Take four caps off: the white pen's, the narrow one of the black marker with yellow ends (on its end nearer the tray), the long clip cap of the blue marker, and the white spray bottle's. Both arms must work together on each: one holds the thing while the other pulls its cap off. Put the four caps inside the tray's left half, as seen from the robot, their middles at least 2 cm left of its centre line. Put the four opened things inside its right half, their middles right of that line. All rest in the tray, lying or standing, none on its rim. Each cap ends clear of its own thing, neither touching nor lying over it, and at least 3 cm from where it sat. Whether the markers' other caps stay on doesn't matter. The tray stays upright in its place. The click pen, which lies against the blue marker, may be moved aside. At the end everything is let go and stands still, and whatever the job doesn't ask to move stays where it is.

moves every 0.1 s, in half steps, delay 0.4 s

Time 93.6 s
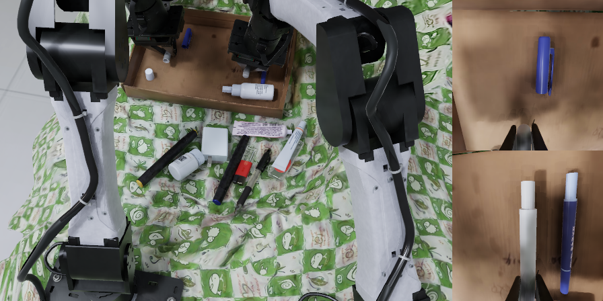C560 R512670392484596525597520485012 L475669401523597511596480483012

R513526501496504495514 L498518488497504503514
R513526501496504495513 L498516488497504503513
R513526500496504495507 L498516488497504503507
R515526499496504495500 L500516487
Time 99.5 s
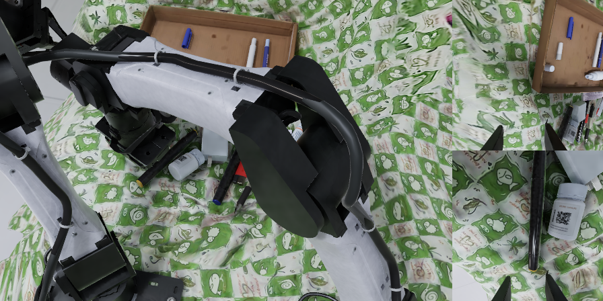C560 R469660337499599513580508440029 L434643380549582530587451494035

R509520497496504495500 L495460504510496498500
R509520497496504495500 L495460504510496498500
R509520497496504495500 L494460507512496498500
R509520497496504495500 L494460507513496500500
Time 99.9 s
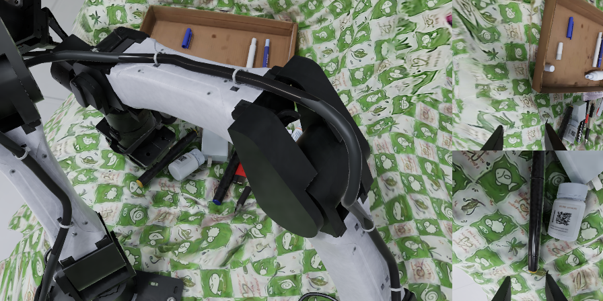C560 R469661337500599513580508440029 L434643380549582530587451494035

R509520497496504495500 L494460507512496498500
R509520497496504495500 L495460504510496498500
R509518497496504495500 L495460504510496498500
R508512499 L494460507513496500500
R504506500 L494460507513496500500
R504502500 L495460504510496498500
R504502500 L495460504510496498500
R504502500 L494460507510496498500
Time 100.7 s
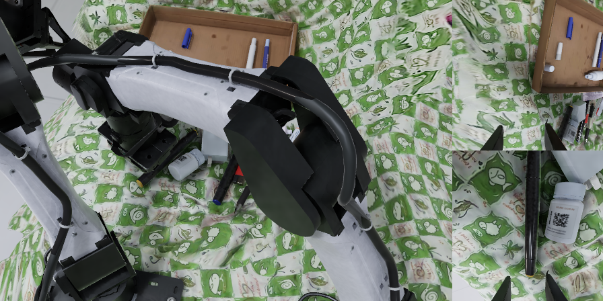C560 R470663337501599512579506439029 L434643380549582530587451494035

R504502500 L494460507513496500500
R504502500 L494460507513496500500
R504502500 L495460504510496498500
R504502500 L495460504510496498500
R504502500 L493460505510496498500
L494460507513496500500
L494460507513496500500
L493460505510496498500
L495460504510496498500
R501512502 L494460507513496500500
R503526503 L494460507513496500500
R502540506 L495460504510496498500
R500546506 L495460504510496498500
R500538506 L493460505510496498500
R500528504 L494460507513496500500
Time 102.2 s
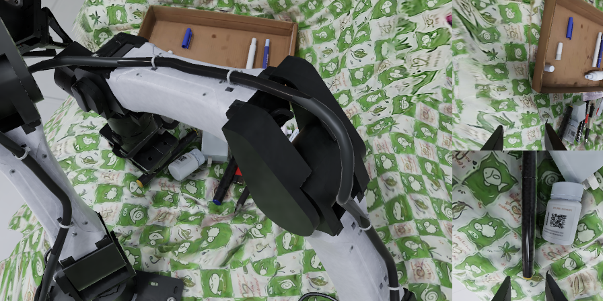C560 R471664337502599511579505439029 L434643380549582530587451494035

R498518505 L494460507513496500500
R496516508 L495460504510496498500
R496510506 L495460504510496498500
R498506505 L494460507510496498500
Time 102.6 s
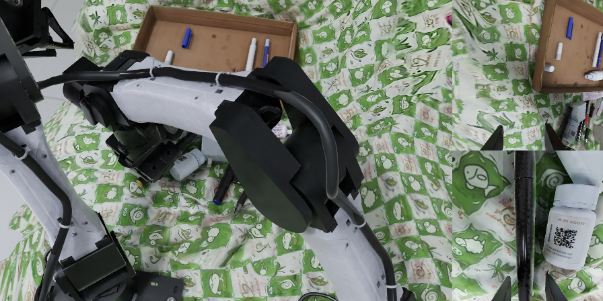C560 R471672337503599510578504438029 L434643380549582530587451494035

R497500503 L494460507513496500500
R497500503 L494460507513496500500
R497500503 L495460504510496498500
R497500503 L495460504510496498500
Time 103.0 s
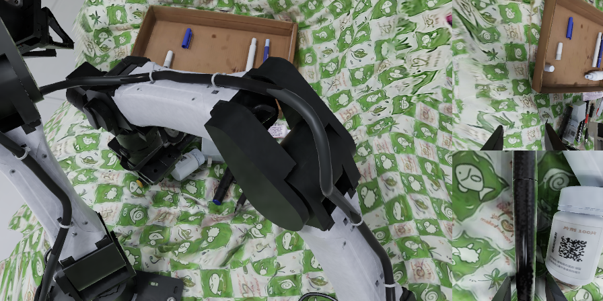C560 R471674337503599511578504438029 L434643380549582530587451494035

R497500503 L494460507510496498500
L494460507513496500500
L494460507513496500500
L495460504510496498500
L495460504510496498500
L493460505510496498500
L494460507513496500500
L494460507513496500500
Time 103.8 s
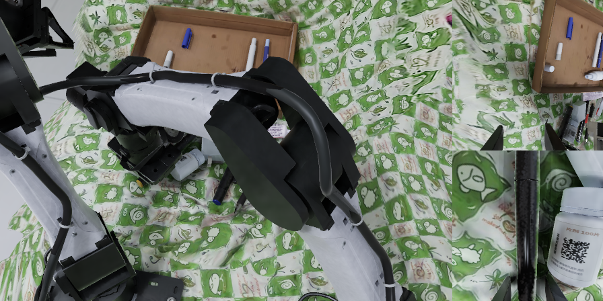C560 R471674337502599511579505438029 L434643380549582530587451494035

L495460504510496498500
L495460504510496498500
L493460505510496498500
L494460507513496500500
L494460507513496500500
L495460504510496498500
L495460504510496498500
L493460505510496498500
L494460507513496500500
L494460507513496500500
L495460504510496498500
R500500500501502502494 L495460504510496498500
R500500500501502502494 L494460507510496498500
R502500499500502500488 L494460507513496500500
R503500497499502498488 L494460507513496500500
R503500497499502498489 L495460504510496498500
R503500497500500500490 L495460504510496498500
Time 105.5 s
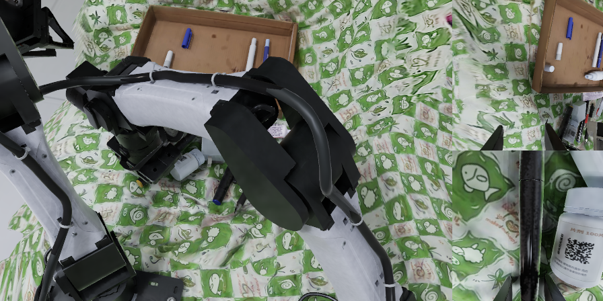C560 R470674338501599511579506439025 L434643380549582530587451494035

R504498499500502500494 L495460504510496498500
R503500497499502498494 L494460507513496500500
R503498497499502498494 L494460507513496500500
R503498497499500498504 L495460504510496498500
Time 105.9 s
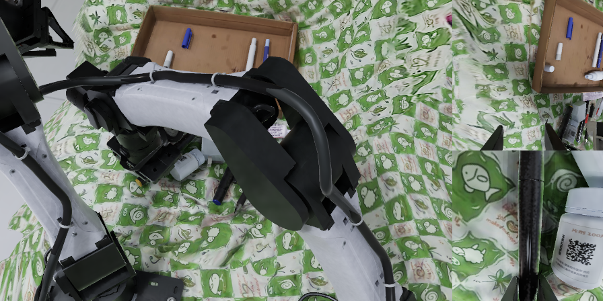C560 R470674338501599511579506439017 L434643380549582530587451494035

R499484503 L510462505509498497500
R494468507 L522462509509500495500
R488428509 L564464512503506490500
R485392512 L600468516498512484500
R506382538521488522500 L637470519494516479500
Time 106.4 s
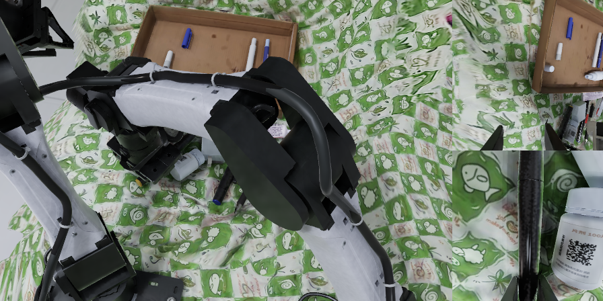C560 R471674338501599511579506439017 L434643380549582530587451494035

R525386561538474539500 L649474517489516476500
R566402584551456556500 L653480516484514474500
R588418593560440563500 L653484516481512473500
R594446580555430561500 L631488520483506477500
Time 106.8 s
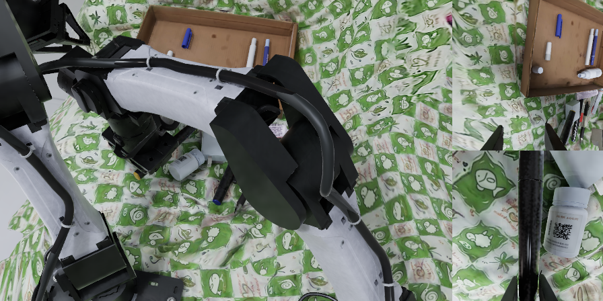C560 R470666338503599510579503439017 L443643382552581525585449488035

R584472559547422553500 L612486520486502480500
R543502523530432534500 L582490519494498483500
R508516493518442521500 L563500519497494486500
R479520478510458509500 L545504513498492490500
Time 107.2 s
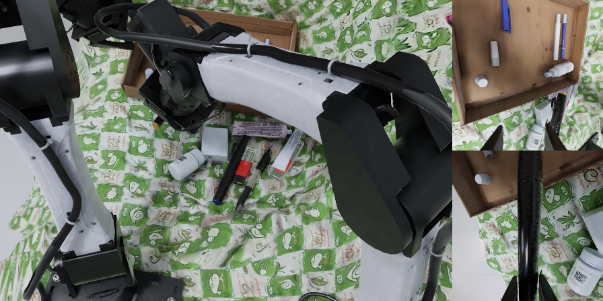C560 R480653358466586538577548458017 L469644384562578510578440482035

R482534479503474501500 L537514501494492489500
R489526483500486500500 L525506497493494492500
R492510490502490499500 L515494499495494491500
R493496492503492501500 L509488501497496493500
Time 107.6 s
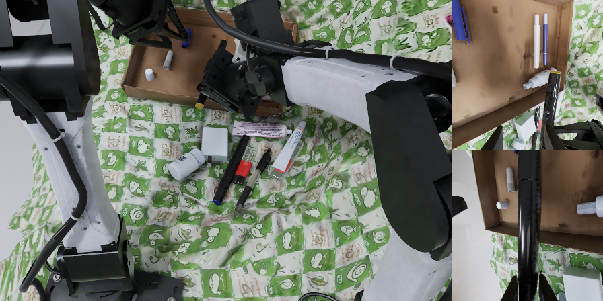C560 R491655366443572540574566487017 L482646387566575506575436481035

R492494495503494501500 L507488502497496493500
R492494495 L507488502497496493500
R492494495 L507488502497496493500
R492494495 L507486502499496492500
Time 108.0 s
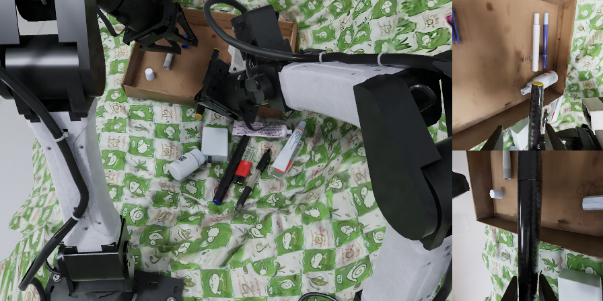C560 R491659365441572536575565492017 L485649387566575505574435483035

R492494495 L507486502499496492500
R494494496 L507486502499498492500
R494494496 L506486500499498492500
R494494496 L507486502499498492500
R495496498 L507486502500498494500
R495496498 L507486502500498494500
R495496498 L507486502500498494500
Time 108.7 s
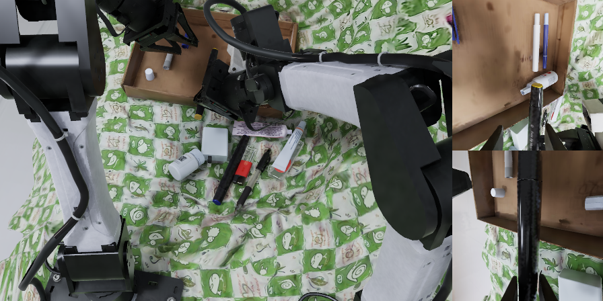C560 R490659365441572536575565493017 L485649387566575505574435484035

R495496498 L506486500500498494500
R495496498 L506486500500498494500
R495496498 L506486500500498494500
R497496497 L504488500500498494500
R497496499 L504488500500498494500
R500496500 L504488500498498494500
L504488500498498494500
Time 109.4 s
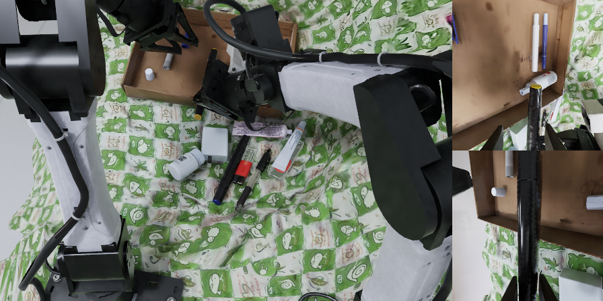C560 R490659365440572535575566493017 L485649387567574505574435484035

R500496500 L504488500
L503488503
L503488503
L503488503
L503486503
L503486503
L503486503
R500498500 L514494503
R500500500 L525504504502500495500
L539516502502504495500
L548526497499504496500
L546528498
L539530496494500496500
L531526497494498496500
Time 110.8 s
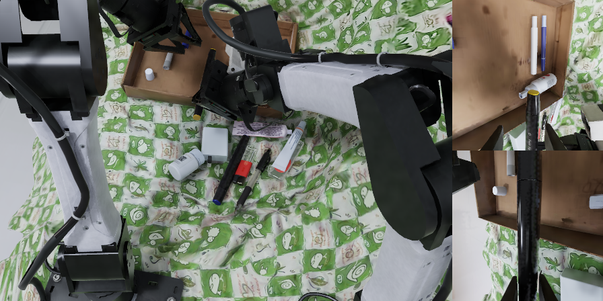C560 R490659364440572535575566494017 L488650388567574506573435482035

L526524497494496496500
L518512496495496498500
L509504497495496498500
hold
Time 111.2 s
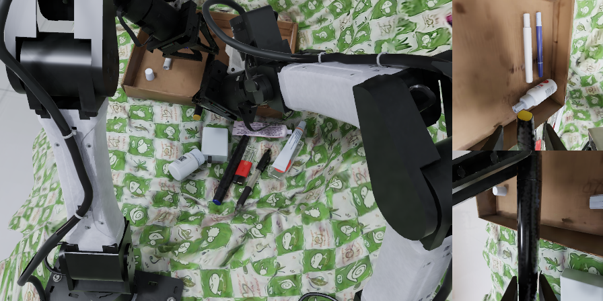C560 R490659364440572535575566494017 L495655388568574504573435479035

hold
hold
hold
L501496502
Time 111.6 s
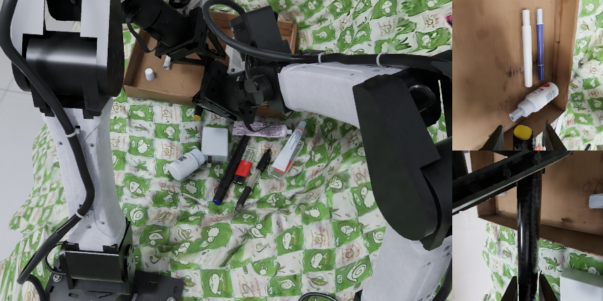C560 R490659364440572535575566494017 L497658387568573504573434480035

L500494506
L500494506499500498494
L500494506501500497494
L500490506501500497488
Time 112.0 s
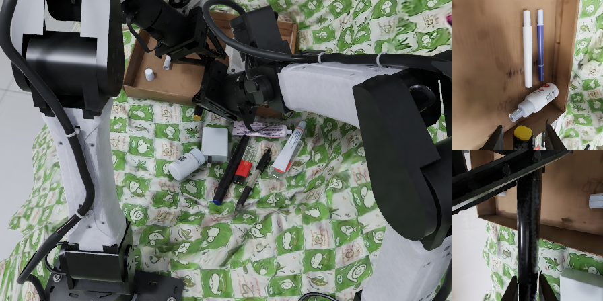C560 R490659364440572535575566494017 L497658388568573504573434481035

L500488506501500497488
L500486506501500497488
L498488507503500497489
L499488509504500499490
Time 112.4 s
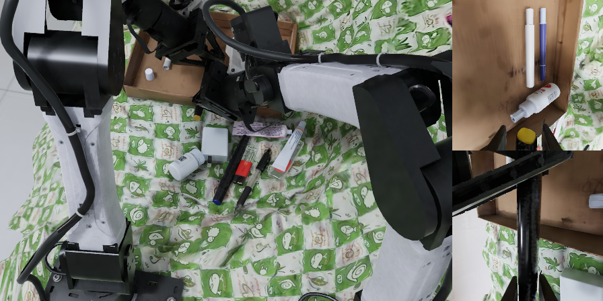C560 R490659364440572535575566494017 L497659387568574503573434482028

L498488507502500499491
L498488507502500499494
L498488507502500499504
L498488507
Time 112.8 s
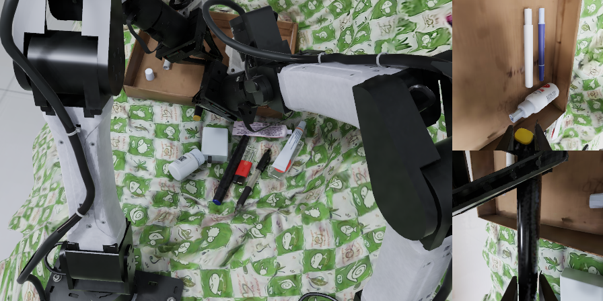C560 R490659364440572535575566494017 L498659387568573503572433482017

L499488509
L501488519
L502486529
L503484544
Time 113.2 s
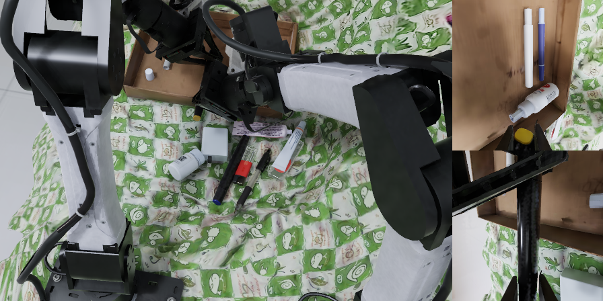C560 R490659364440572535575566494017 L498659387568573503572433482017

L506480557506500500500
R498500494 L505480566508498499500
R491502486496494501500 L506478573511498500500
R484500480494490502500 L500474579513496500500
R484500480494490502500 L498476569509496501500
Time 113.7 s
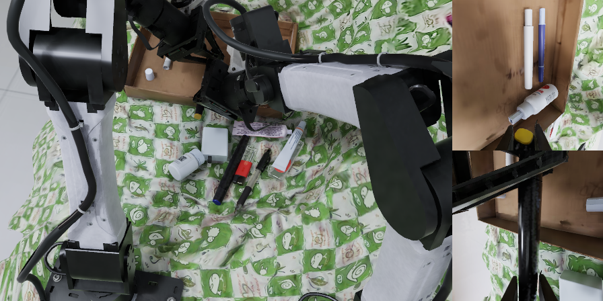C560 R490659365441572536575566493017 L498659388568573500572433483017

R494500489 L498484552
R499500496 L497486544
L496486529
L494486519
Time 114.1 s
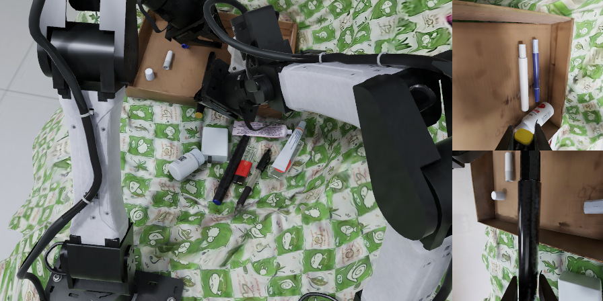C560 R490659365441572537575565493018 L501657398569572502571432480017

L494486513
L493488511
L493488511
L495490508
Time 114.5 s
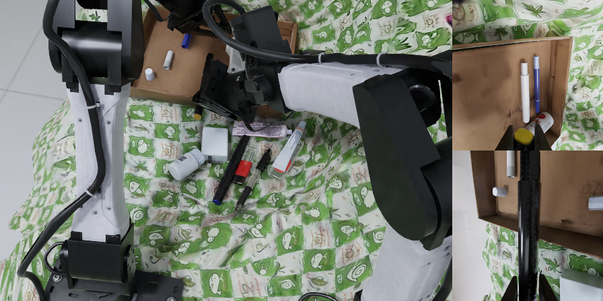C560 R490659365440572536575566494018 L502657404569572502571432481017

R499496503 L493490509
R499496503 L495490508
R497496503 L495490508
R498496505 L495490508
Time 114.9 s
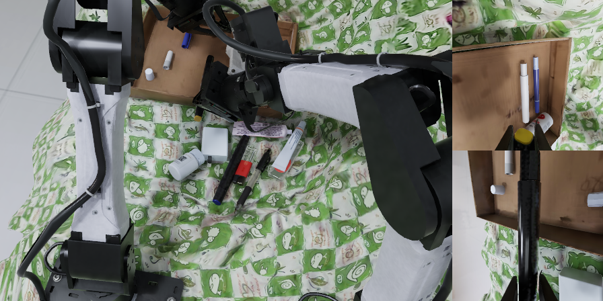C560 R490660364440572535575565494017 L502657404569572502571432481017

R497496503 L493490509
R497496503 L493490509
R497496503 L495490508
R497496503 L493488509
R497496503 L493488509
R498496505 L495488508
R498496505 L493488509
R497496503 L493488509
R500496504 L493488509
R500496504 L495488508
R497496503 L495488508
R500496504 L493488509
R500496504 L493488509
R500496504 L495488508
R500496504 L495488508
R506498517500502496500 L477490513505498507500
R516500530498502488500 L461492517504498511500
R538508569496504472500 L421496527507498525500
R561524601492506456500 L382500539509498537500
R576536630495510446500 L352508551518496553500
R577538644501510440500 L341512555523498566500
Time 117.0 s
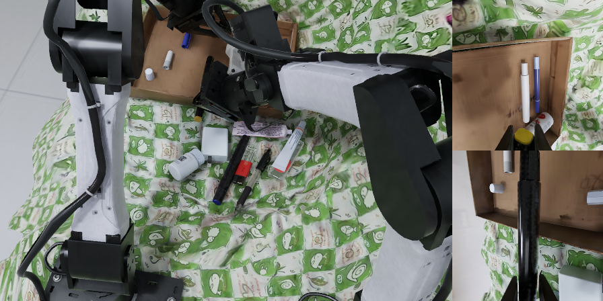C560 R490659364441573533576565493017 L501657404568573502572433482017

R563548630503508444500 L375528542523500573500
R554562610502506448500 L410544533520500576500
R544578567496504461500 L440554518508500557500
R537586535491504471500 L465552498494500536500
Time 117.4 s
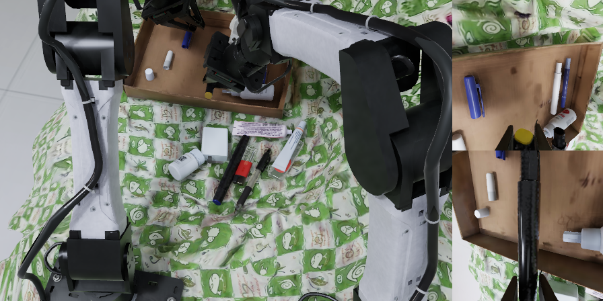C560 R496658377456586527587548487017 L486658409555583506583447483017

R531576514491504482500 L478540499495500521500
R525564510495504487500 L482542503497500514500
R522546509497504491500 L486524503499500509500
R521538509499504492500 L489510500498500507500
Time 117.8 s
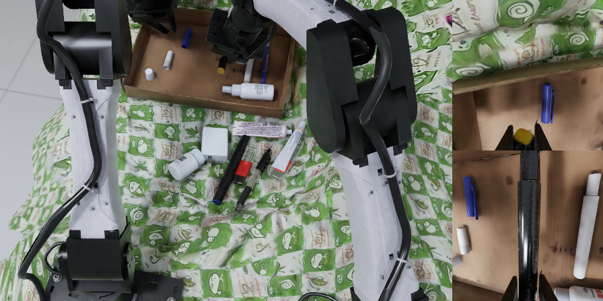C560 R501665393475593527595529486017 L473666413528595512595475481017

R520536508497504493500 L492504501
R519538506497504493500 L492504501
R521538505497504493514 L492502501500500504514
R521538505497504493513 L492500501500500504513
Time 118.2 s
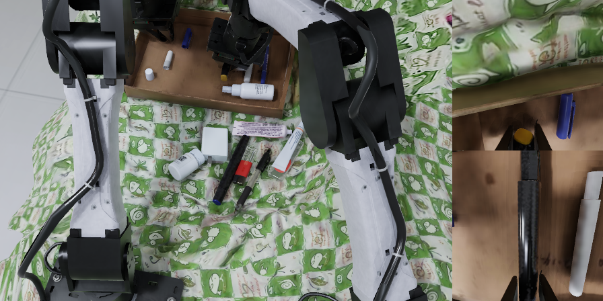C560 R502670393479595525596525486017 L472671413523597510596479481017

R520538503497504493508 L492502501500500504508
R520538503495504493500 L490502502
R522538502495504491500 L490500502
R522538502495504491500 L490502502
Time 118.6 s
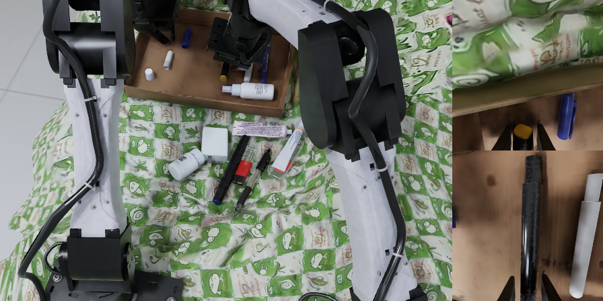C560 R502669393479594525596525486026 L472671413523597510596479481025

R522538502495504493500 L490502502
R522538502495504493500 L490502502
R522538501495504493500 L490502502
R520538501495504493500 L490500502
R522538501495504493500 L492500501
R522538501495504491500 L492500501
R522538501495504491500 L492500501
R522538502495506493500 L492500501
R522538502495506493500 L492500501
R522538501495504493500 L492500501
R522538501495504493500 L493500503
R522538501495504493500 L493500503
R522538501495504493500 L494500502
R522538501495506493500
R518538497495504491500
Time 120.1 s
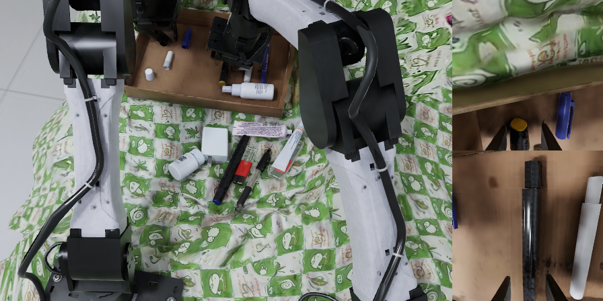C560 R502669394479594526596526486029 L472671413523597510596480481029

R515534494493504494500
R513526495494502496500
R511522496496502495500
R511522496496502495500
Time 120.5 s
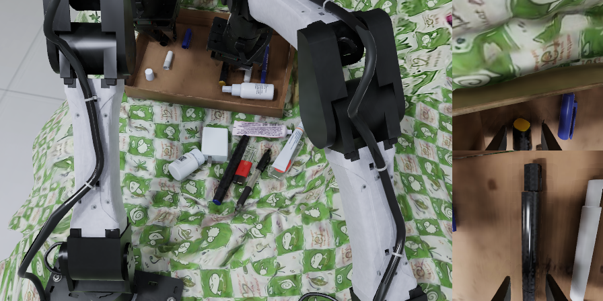C560 R502670394479594526596525486029 L472671413522597510596481481029

R511522496496502495500
R511522496494502496500
R511522496494502496500
R509518497
R507510497
R507510497
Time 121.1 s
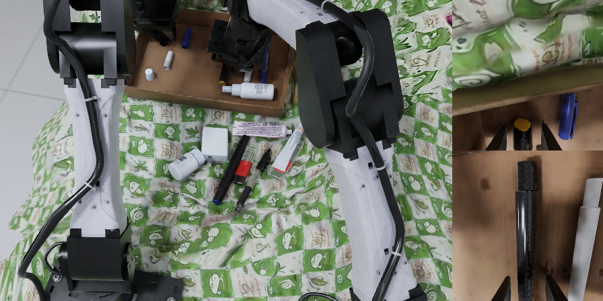C560 R502672394480595526596524486029 L472671413521597510596481481029

R507510497
R507508497
R506494504 L503486507
R503480509 L503470514
R504438511511502502500 L499430513515500499500
R507398508524502508500 L495396508528500496500
R528372479524500508530 L475372473526502490530
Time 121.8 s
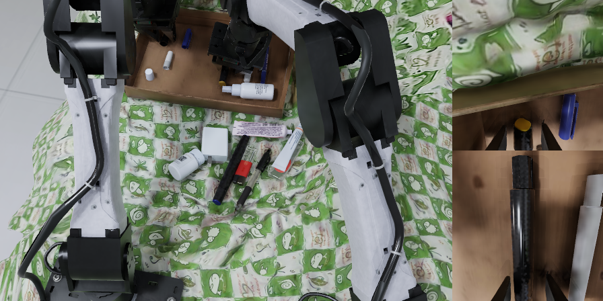C560 R503673394481595525596523486029 L471671413521597510596481481029

R550346456522498509530 L457344448526502484530
R566352437515498507514 L437346427521504477514
R575374421508496504500 L429366411514504474500
R573400409501492502500 L438388403507508472500
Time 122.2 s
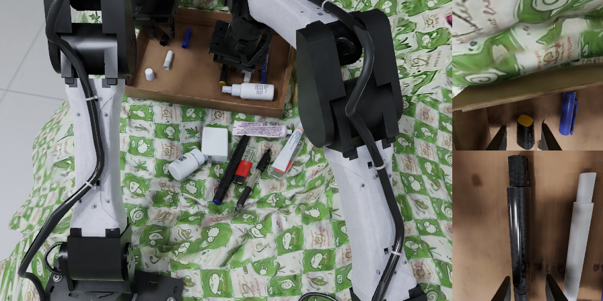C560 R504670392482595525596523485038 L471668413520598510597483481037

R568412408499490503500 L448400406507510472500
R548426429500490504500 L468414431511512477500
R532440448501492504500 L484426451515510482500
R510462471504492505500 L503444473514510486500
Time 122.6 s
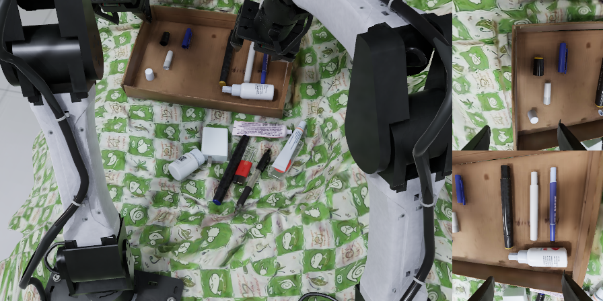C560 R516649383482593530596524486059 L458649401526595516595477481059

R499478479501494504500 L513456484513506489500
R496482482502496506500 L515462490512504491500
R496482484502498506500 L514462491512500491500
R495482487502498506500 L512462491512500491500
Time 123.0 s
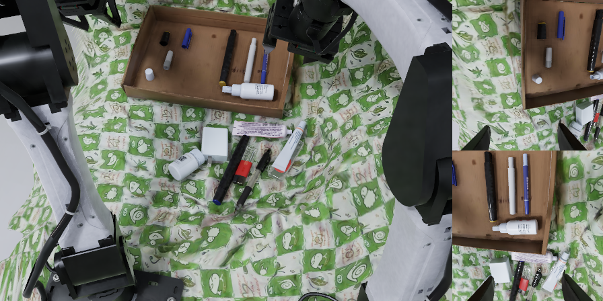C560 R526640373482594528597522487059 L449640391534593513593469479059

R493478488502498506500 L511462489510500492500
R494478489504498505500 L511464489510500492500
R496478489504498505500 L509464490511498494500
R496478489504498505500 L509464490511498494500
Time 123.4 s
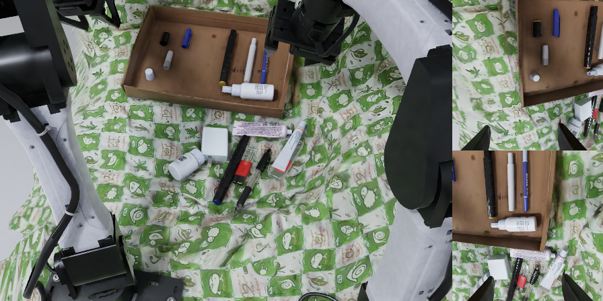C560 R526640372482594528597522488059 L450640390536592513592468477059

R496478489504498505500 L511464489510498492500
R496478489504498505500 L510464488510498492500
R496478489504498505500 L510464488510498492500
R495480491 L510464488508498493500
R495488493 L511462489511498494500
R499498496 L510462492511498494500
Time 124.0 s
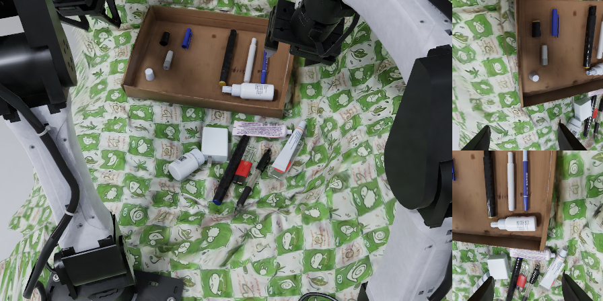C560 R526640372482594527597522488059 L450640390536592513591467476059

R499502496 L509462490511498494500
R499502496 L509462490511498494500
R499502496 L509462490511498494500
R500502496 L511462489511498494500
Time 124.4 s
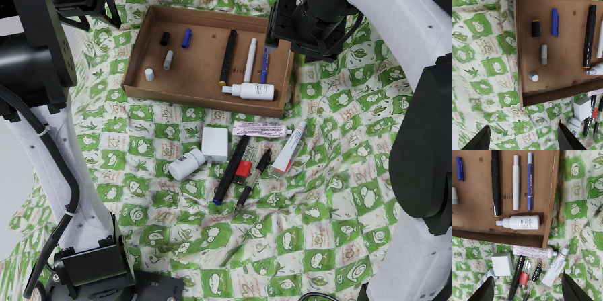C560 R526637371480593530597524490059 L450640390536592513591467476059

R500502496 L511462489511498494500
L508466493509498495500
L506474493507498495500
L506476493507498495500
L506476493507498495500
L506478493507498495500
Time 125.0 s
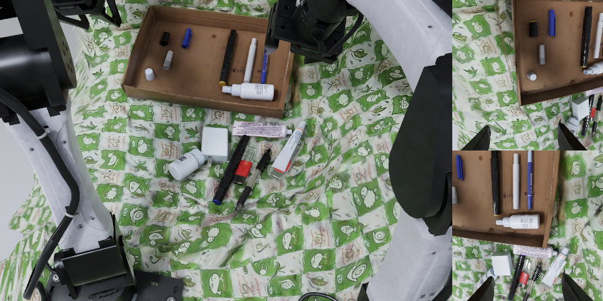C560 R526637371480594529596524490059 L450639390537592514591467476059

L506478493507498495500
L506476493507498495500
L505474496507498495500
L505474496507498495500
L505474496507498495500
L506474498507498495500
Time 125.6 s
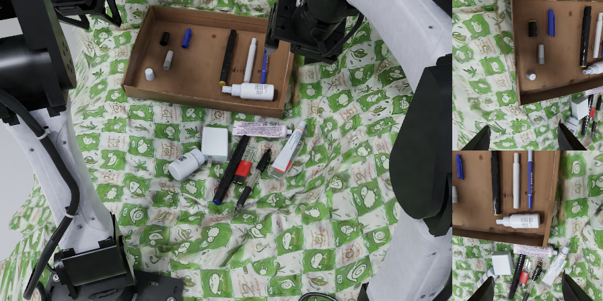C560 R526637371480594529596524490059 L450638389537592514591467476059

L506474498507498495500
L504476499507498497500
L504476499507498497500
L503478497507498497500
L503478497506498498500
L505482496
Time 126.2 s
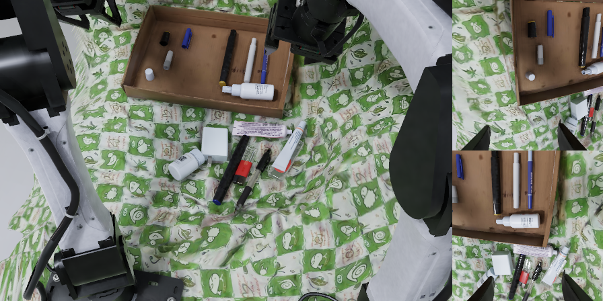C560 R526637371480594529596524490059 L451638389538592514591466476059

L505482496
L505482496
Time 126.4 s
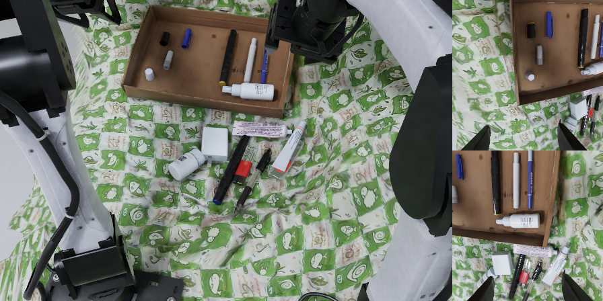C560 R526637371480594529596524490059 L451637389538591515591466476059

done
